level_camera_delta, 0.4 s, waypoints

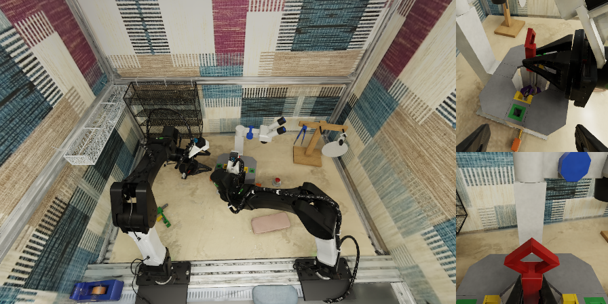R 28 687 501, 19 19 96, 98 0 -19, 14. L -91 655 485, 87 48 11, 13 0 -99, 80. Camera 884, -1 77 63, 100 1 0

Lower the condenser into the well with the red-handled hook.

R496502500499501500486 L500501499501499499501
